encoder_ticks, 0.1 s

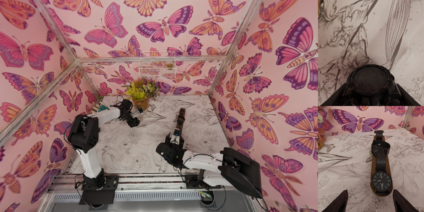R joints 62 79 26 -3 66 54, 247 -156 117, 91 -21 -35, -23 -97 -2, 69. L joints -17 115 79 -39 12 38, 400 151 48, 19 -27 -94, -82 -57 -1, 71. Camera -53 -51 798, 64 0 -77, -1 -100 -1
2756,2944,2349,2010,2795,2660,69,1855,3360,2948,1609,2179,2478,71

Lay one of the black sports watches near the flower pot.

2864,2933,2501,1541,2858,3034,70,1787,3439,3085,1547,2172,2434,30
